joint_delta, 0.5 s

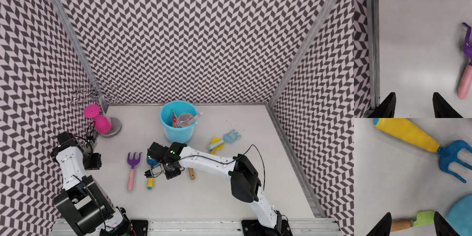R joints 64 128 112 -62 11 -51, 242 116 83, 24 11 -96, 88 39 27, 58. L joints 39 81 65 -60 8 33, 239 464 129, 25 2 -97, 9 -100 0, 51. Camera -106 69 884, 64 1 -77, 0 -100 -1

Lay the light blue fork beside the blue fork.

R462436470458502757501 L500500500500500500501
